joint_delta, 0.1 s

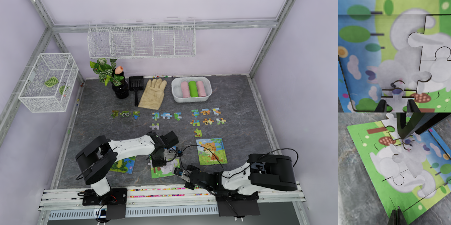R joints 80 79 4 35 18 -3, 98 -45 19, 43 67 -60, 90 -36 24, 0. L joints -59 98 59 -47 0 25, 160 53 30, 2 -3 -100, -99 -12 -2, 23. Camera -144 12 970, 53 -1 -85, -3 -100 0

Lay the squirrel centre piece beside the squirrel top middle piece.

R497492504476495499500 L500500500500500499499
